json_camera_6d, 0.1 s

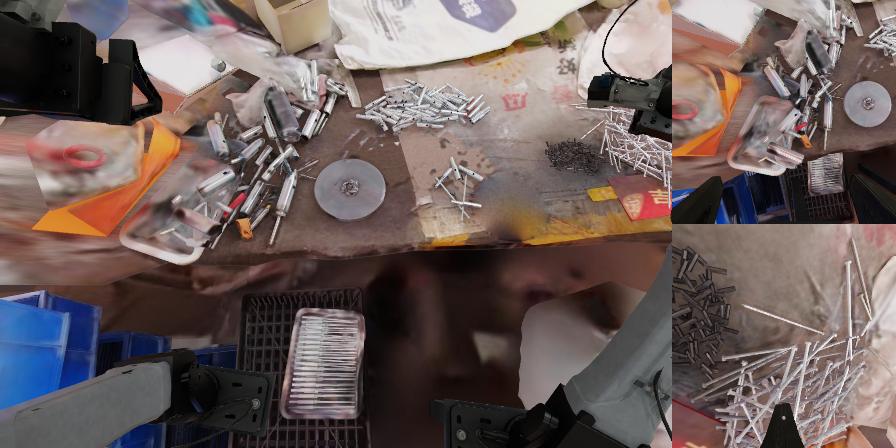R 526 -166 587, 20 18 96, 42 -90 8, 2. L -229 -126 340, 11 -7 99, 99 10 -10, 92. Camera 545, -6 -41 -91
{"right": {"position": [0.526, -0.166, 0.587], "rotation": [-0.884, -0.392, 0.253, 0.424, -0.902, 0.083], "gripper": 0.002}, "left": {"position": [-0.229, -0.126, 0.340], "rotation": [0.092, -0.993, -0.081, 0.990, 0.100, -0.104], "gripper": 0.092}}

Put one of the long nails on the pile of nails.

{"right": {"position": [0.534, -0.161, 0.597], "rotation": [-0.897, -0.363, 0.253, 0.398, -0.912, 0.101], "gripper": 0.017}, "left": {"position": [-0.229, -0.126, 0.340], "rotation": [0.092, -0.992, -0.081, 0.990, 0.100, -0.104], "gripper": 0.092}}
